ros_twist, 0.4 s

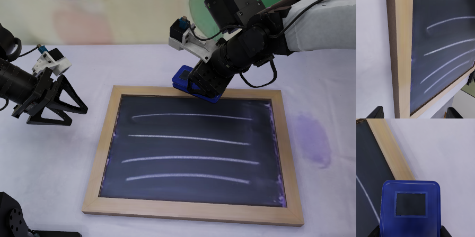R 338 2 84, 30 47 -83, 87 -49 3, 54. L 235 248 94, -4 -67 -74, -1 -74 67, 60. Camera -72 14 534, 57 5 -82, 4 -100 -3

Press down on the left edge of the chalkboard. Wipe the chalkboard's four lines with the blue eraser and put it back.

right_twist: {linear: {x: 0.096, y: -0.060, z: 0.003}, angular: {x: 0.02, y: 0.00, z: -0.24}}
right_gripper: {position: 0.013}
left_twist: {linear: {x: 0.003, y: 0.026, z: 0.029}, angular: {x: -0.02, y: -0.01, z: 0.01}}
left_gripper: {position: 0.080}
